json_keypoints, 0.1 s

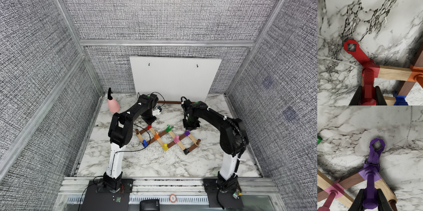R 327 -152 76, 0 0 -100, 4 -100 0, 19. L 380 127 74, -2 1 -100, -74 -67 1, 19. Camera -124 59 886, 64 0 -77, 0 -100 0
{"right": {"points": [327.6, -151.8, 196.0, 326.4, -132.3, 76.0, 328.1, -171.7, 76.0]}, "left": {"points": [382.4, 126.4, 193.7, 365.6, 114.0, 73.9, 394.6, 140.4, 73.5]}}

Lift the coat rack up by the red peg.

{"right": {"points": [327.6, -151.8, 196.0, 326.7, -142.0, 76.0, 327.6, -162.0, 76.0]}, "left": {"points": [383.7, 125.3, 193.3, 371.9, 113.3, 73.4, 396.2, 135.1, 73.2]}}
